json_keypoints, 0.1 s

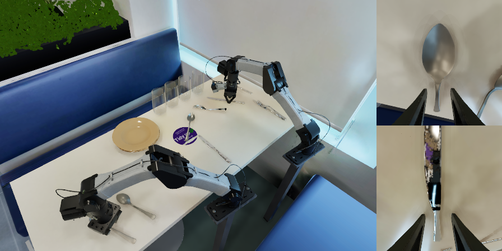R 501 -196 13, 0 -1 -100, 68 -73 0, 49. L 168 665 24, -1 -1 -100, 56 -83 0, 44. Camera -283 630 901, 59 -40 -71, -56 -83 0
{"right": {"points": [501.1, -195.2, 133.2, 476.9, -171.1, 13.0, 524.4, -221.7, 13.3]}, "left": {"points": [170.0, 666.4, 143.7, 186.4, 638.4, 23.8, 150.4, 691.5, 23.6]}}

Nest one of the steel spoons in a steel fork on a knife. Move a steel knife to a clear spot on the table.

{"right": {"points": [501.0, -195.1, 133.2, 476.9, -171.0, 13.0, 524.4, -221.8, 13.4]}, "left": {"points": [170.0, 666.4, 143.7, 174.0, 656.7, 23.7, 162.8, 673.2, 23.7]}}
